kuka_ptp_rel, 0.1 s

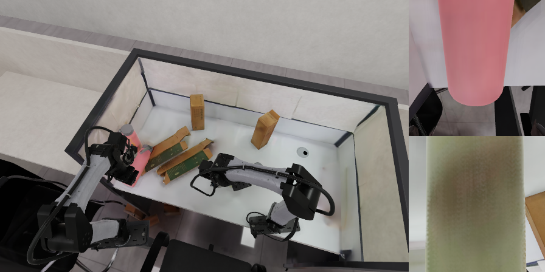R joints 57 90 61 -82 35 -37, 183 -205 128, 32 -54 -78, 94 25 21, 56. L joints -8 77 56 -68 -4 17, 216 295 111, 3 8 -100, -42 -90 -8, 82. Camera -118 -24 982, 50 -3 -86, -7 -100 -1

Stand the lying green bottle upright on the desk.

R: PTP_REL {A1 2.02, A2 0.51, A3 -1.20, A4 -1.28, A5 1.09, A6 -0.01}
R: GRIP(15.0)
L: GRIP(81.6)
